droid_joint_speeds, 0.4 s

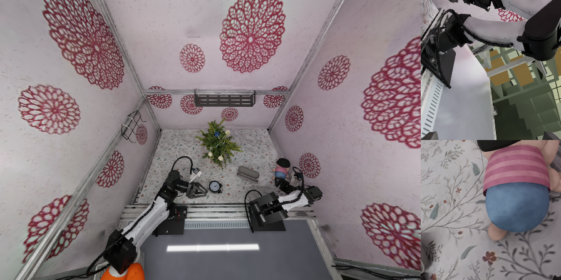R joints -74 49 27 -48 -42 -34, 153 -432 101, 74 -6 -67, -39 -86 -34, 88. L joints -28 35 12 13 78 -55, 59 86 215, -27 -96 -4, -44 9 89, 75. Camera -132 61 892, 64 -1 -77, -1 -100 1

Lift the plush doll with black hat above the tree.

[-0.08, 0.02, -0.03, 0.07, 0.04, 0.01, 0.00, 0.00, 0.00, 0.00, 0.00, 0.00, 0.00, 0.16]
